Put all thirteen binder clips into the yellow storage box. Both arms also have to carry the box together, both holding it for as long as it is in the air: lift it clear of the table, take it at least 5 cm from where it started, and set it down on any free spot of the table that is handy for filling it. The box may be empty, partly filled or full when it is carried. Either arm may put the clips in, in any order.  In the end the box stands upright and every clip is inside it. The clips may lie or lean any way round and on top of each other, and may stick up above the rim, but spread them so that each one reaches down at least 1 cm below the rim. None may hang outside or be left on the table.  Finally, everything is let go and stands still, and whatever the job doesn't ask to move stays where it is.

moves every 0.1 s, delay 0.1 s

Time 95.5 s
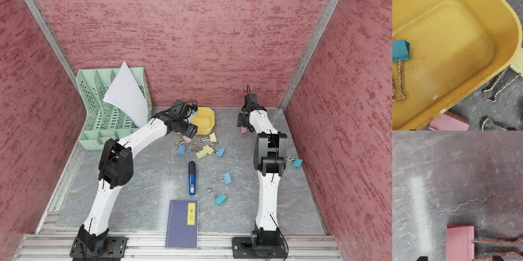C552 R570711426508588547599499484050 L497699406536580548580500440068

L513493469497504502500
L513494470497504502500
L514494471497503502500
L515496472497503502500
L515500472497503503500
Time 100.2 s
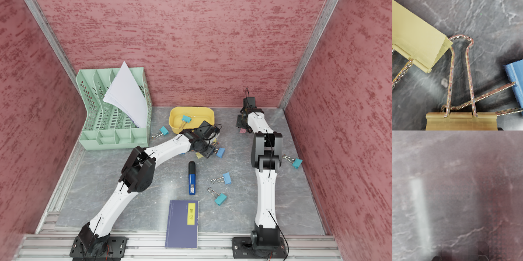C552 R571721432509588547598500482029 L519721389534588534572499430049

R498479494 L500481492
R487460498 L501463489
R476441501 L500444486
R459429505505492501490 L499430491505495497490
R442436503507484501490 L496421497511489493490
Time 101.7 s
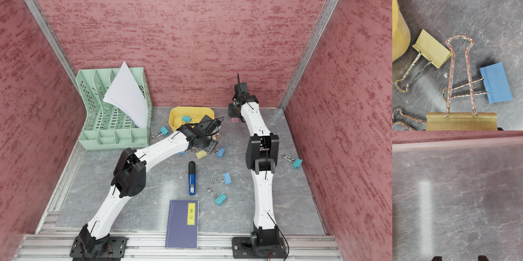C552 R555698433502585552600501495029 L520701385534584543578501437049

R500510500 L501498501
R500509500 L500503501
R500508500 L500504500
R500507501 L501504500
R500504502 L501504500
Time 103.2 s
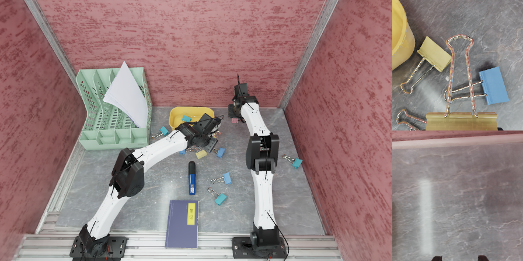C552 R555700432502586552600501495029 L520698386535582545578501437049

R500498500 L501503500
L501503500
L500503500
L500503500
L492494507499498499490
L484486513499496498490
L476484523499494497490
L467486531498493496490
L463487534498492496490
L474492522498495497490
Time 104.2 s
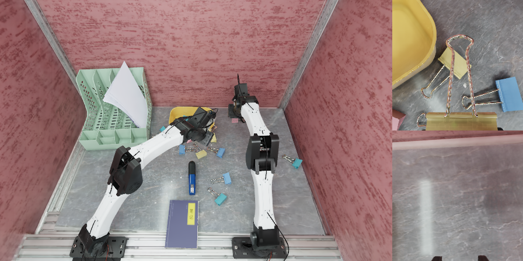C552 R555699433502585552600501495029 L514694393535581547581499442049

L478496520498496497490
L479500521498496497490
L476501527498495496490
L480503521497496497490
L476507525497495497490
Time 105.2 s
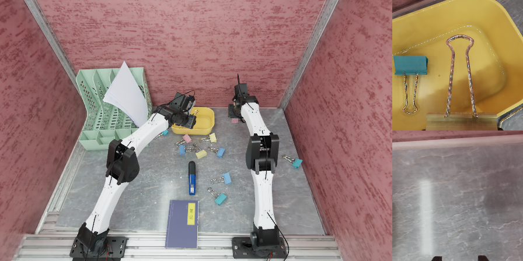C552 R555699433502585552600501495029 L496694415533578553589492455049

R496485497501494500490 L488514518498497496490
R493470494503488501490 L486518518497496496490
R492463492503486501490 L487517516498496497490
R484452491505483502490 L491516517499496496490
R477447490507482502490 L494516516500495495490
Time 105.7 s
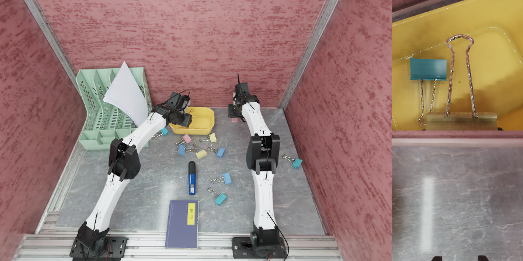C552 R554697432497585552600502504029 L490701423532579553591490459049

R474452492507483502490 L497512516500496495490
R470459492506484502490 L498515515500496495490
R465467493505484502490 L498517514500496495490
R458475493505482502490 L498516509499496496490
R454478493505482503490 L499513508500497496490
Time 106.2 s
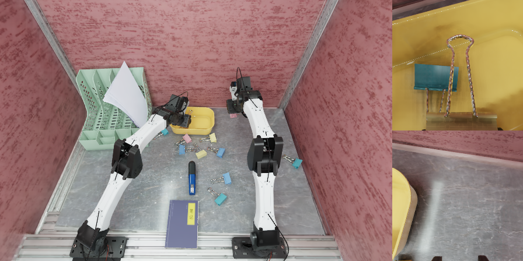C552 R547686430486582555598503520029 L490708427532578554592488462049

R454482495506482503490 L499509506500498497490
R455484497507483503490 L498505505500498497490
R457488499507483503490 L497505503499498497490
R457493499507483503490 L497506502498498498490
R458498501507482503490 L497507501498499498514
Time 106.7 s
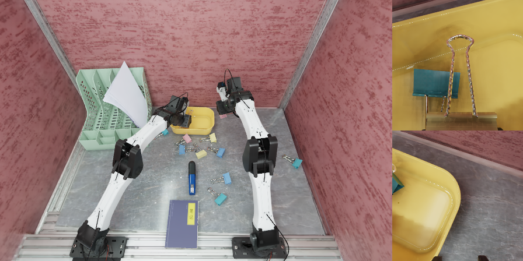C552 R534685429474580554593505537029 L490709429533577555592488463049

R459505501506482503490 L496507501498499498512
R460510503506482503490 L497489502501499497510
R461518503505483503490 L499474502503499497500
R470521502503487502490 L500472501504499497500
R474528502501488501490 L495462491503500498500
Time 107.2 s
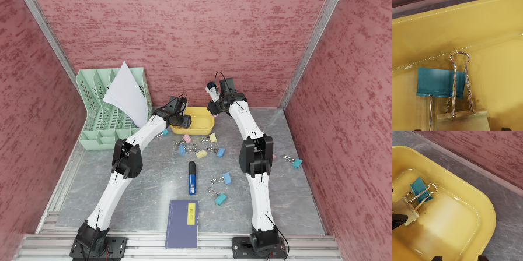C552 R520685430461574555583503555029 L489710429533577555592486464060

R475529503501488501490 L489453482
R476528503501488501490 L486444478503500499500
R472532503502486502490 L484441480504499499500
R470534503502484502490 L483445482504499499500
R469537503503482503490 L480457478502499501500
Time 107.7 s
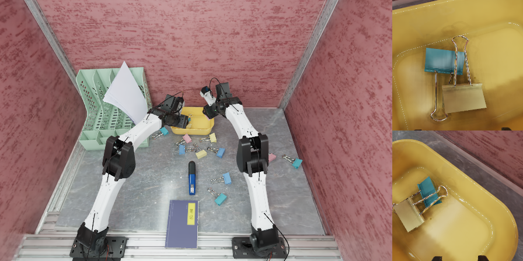C552 R514692431454572552576502565029 L485703422532579553593486465060

R470541503503482502490 L477464476500499502500
R473535504504483503490 L476467474499499502500
R475528505504485503490 L475468473499499502500
R478523503503488503490 L474469471499499503500
R481528499500491502490 L474471470498500504500
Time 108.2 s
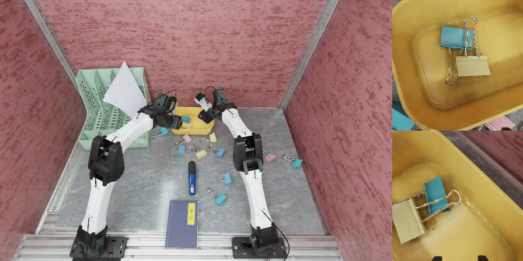C552 R509703434446570547566500575029 L477697415530581551594486468060

R484527494497494502490 L473473469498500504500
R486526492495495501490 L472476468498500504500
R487525491494496501490 L471479467497500505500
R488525490494496501490 L471479468498500505500
R488525490493496501515 L471480468498500505500
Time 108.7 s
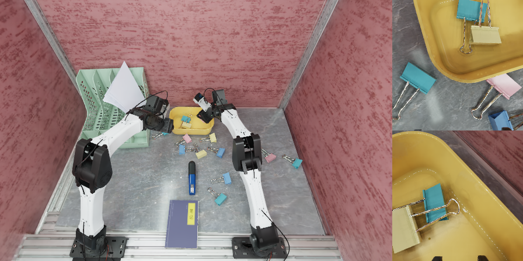C552 R507703436443566549562496578029 L467692404526584547595487471060

R488525490493496501515 L470482467497500505500
R490509492496497501511 L470483468497500505500
R494480497502498502500 L470484468497500505500
R499455491506498502500 L470486466497501506500
R502445481506498501500 L470487465497501506500
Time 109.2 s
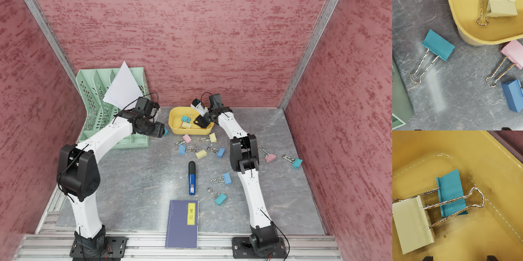C552 R503712432441570541559502581042 L457690394522587544596489473060

R503445484507498501500 L478487473498501505500
R499442483509494501500 L478488474498501505500
R497450480508489500500 L476490473498501505500
R496461469505486498526 L471492466496501505500
R496465464504484498526 L468490465496500506500
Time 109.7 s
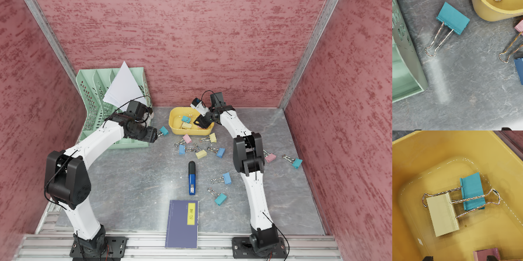C552 R503703424439570537554502584048 L449690386519590540596492474060

R494469458504482497514 L467490464496500506500
R492471455504480497500 L467492461496501506500
R492472462504483498500 L471494465496501506500
R492475460504482498500 L470494464495501506500
R493477458504481497500 L470495464495501506500
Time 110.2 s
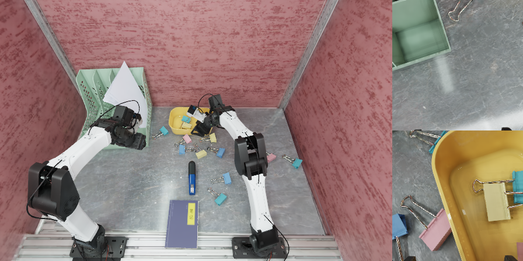C552 R500702411436573523537503593068 L438689377514592537597494477060

R495478462503483498500 L472496465495502505500
R494481465504483498500 L476496468496502505500
R493487467503484498500 L481495473497502505500
R493496470503484498500 L485496475497502504500
R493499475503485499500 L487496477498502503500
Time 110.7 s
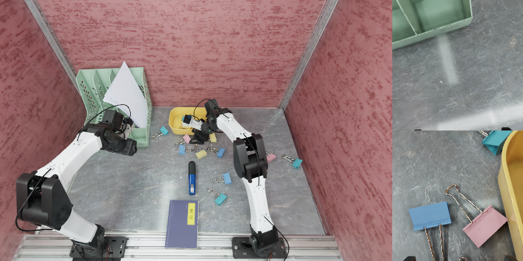C552 R497704396436576507515503599068 L429690369510594533598497478060

R495496482503488499500 L489496480498502503500
R496498489502491500500 L492495483498502503500
R497501493501493500500 L494494486499502502500
R496503495501494500500 L494495486499502502500
R496504497500496500500 L494495486
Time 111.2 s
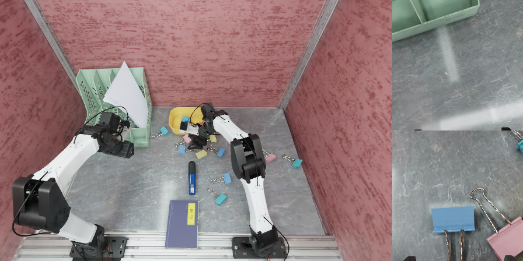C552 R494707391436577500502502600068 L427690366509594532598498478060

R496502497501496500500 L495494486
R496500499501497500500 L496494487
R496499500501497500500 L496494487
R496500500501497500500 L496494486
R497498500 L497494486
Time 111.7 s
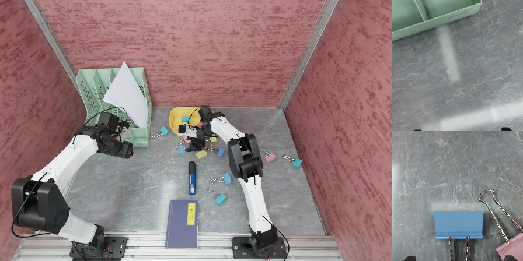C552 R492711390437578497498502600068 L426690366509594532598498478060

R499495500 L497495489
R500493501 L498498493
R501492501 L498501495
R501492501 L498501495
R501493501 L498501496
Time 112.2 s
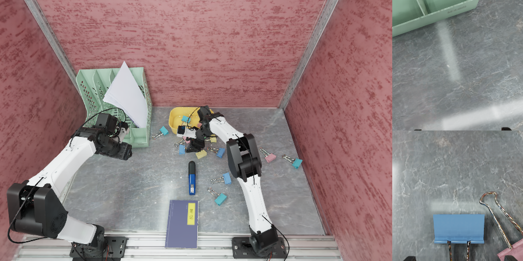C552 R491712390437578496497502600068 L425688363509594532597498477060

R501493501 L499500498
R501495500
R501496500
R501496500
R501496501
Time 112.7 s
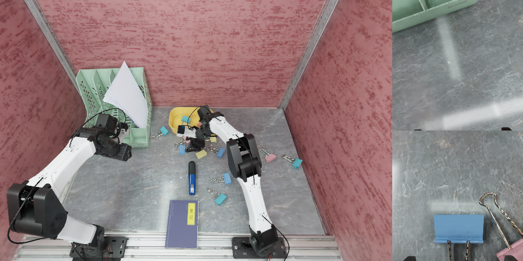C552 R491712390437578496496502600068 L425689362508595531597499477060

R501496501
R501496501
R501496501
R500496501
R500496501
R500496501
R500496501
R493501500505503496500
R486505500508506491500
R482513500507506491500
R479519502506505494500
R486521506504504496500
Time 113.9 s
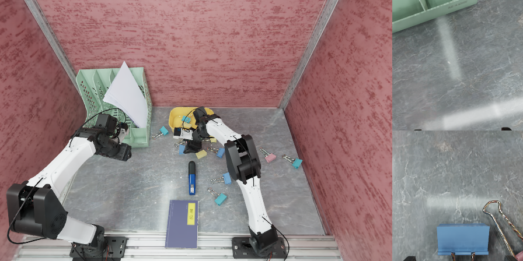C552 R487712389441580501498498600068 L425689362508595531597499477060

R494524507502505496500
R497523506500504496500
R496526503499503496500
R497527500498502496500
R498526500498502496500
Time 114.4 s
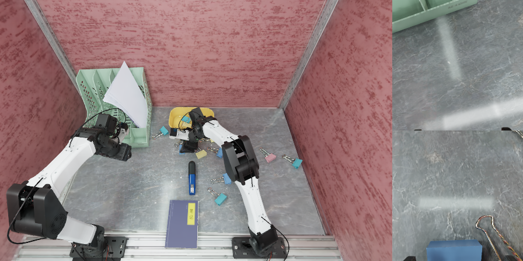C552 R484713390441580505500493600068 L425689362508595531597499477060

R499524500498502496500
R500523500498502496500
R500523499498502496500
R500524499498502496500
R500521498497502496465
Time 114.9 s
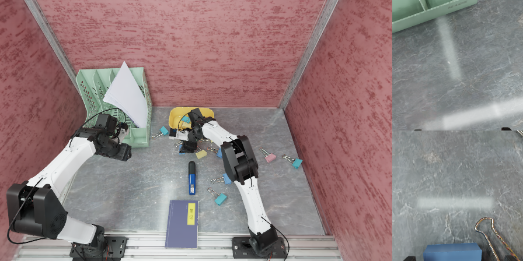C552 R483714391441580506500493600068 L425689362508595531597499477060

R501515498498501497465
R502507498499501498482
R502507498498501499486
R506496497499500499486
R509486497499500499486
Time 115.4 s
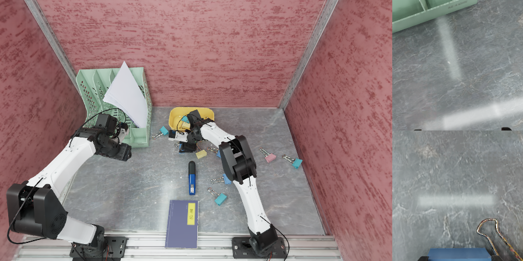C552 R483718391442582506501494600049 L425689362508595531597499477060

R511466505
R512446514
R516435528500507501490
R523437537501515502490
R526464521497514500490
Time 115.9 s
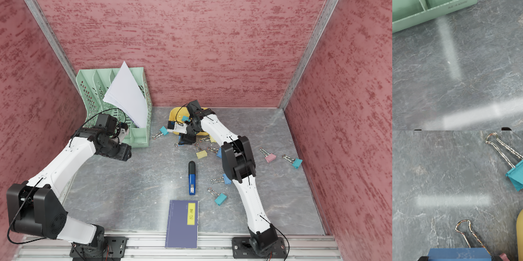C552 R483703397442581509504491600049 L425689362508595531597499477060

R520486508495510499490
R510498498495505499490
R504496498497502500490
R502493499
R501492500
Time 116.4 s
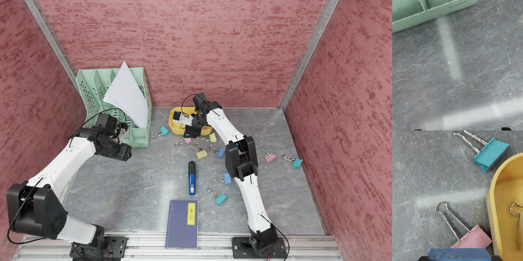C552 R489699401445583513515495599049 L425689362508595531597499477060

R500491502
R500491503
R500493502
R500496501
R499496501
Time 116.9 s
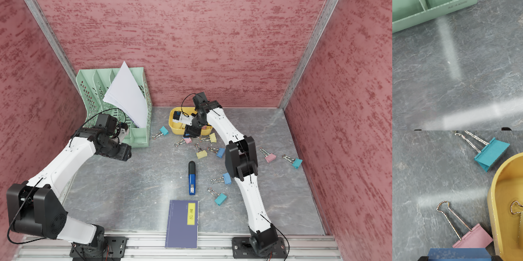C552 R489698401445583513516495599049 L425689362508595531597499477060

R499496500
R499496500
R499498500
R499498500
hold
hold
